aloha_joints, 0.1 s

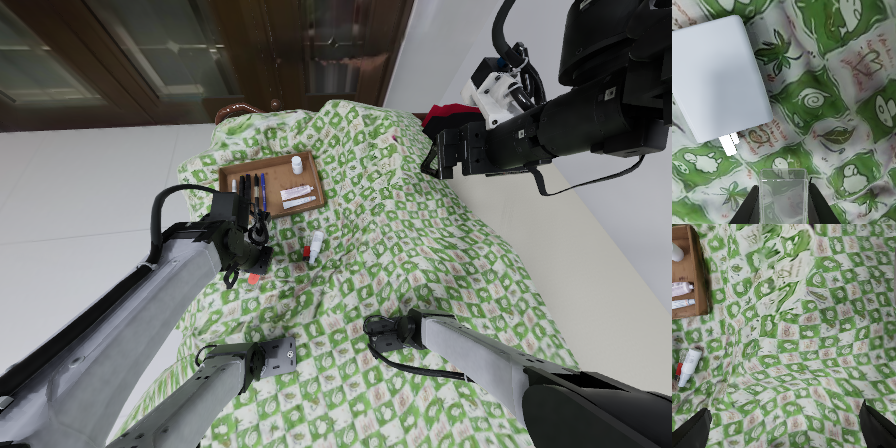R joints -13 78 99 -85 -6 -11, 278 -233 326, 46 1 -89, 0 -100 -1, 92. L joints -5 79 42 -47 2 15, 224 166 55, 10 -3 -99, -34 -94 0, 27. Camera 89 17 568, 39 -13 -91, -15 -99 7
[-0.090, 1.385, 0.728, -0.820, 0.029, 0.259, 0.30, -0.223, 1.367, 1.728, -1.475, -0.102, -0.193, 1.00]

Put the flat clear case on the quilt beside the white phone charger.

[-0.092, 1.407, 0.685, -0.754, 0.031, 0.277, 0.19, -0.223, 1.367, 1.728, -1.475, -0.102, -0.193, 1.00]
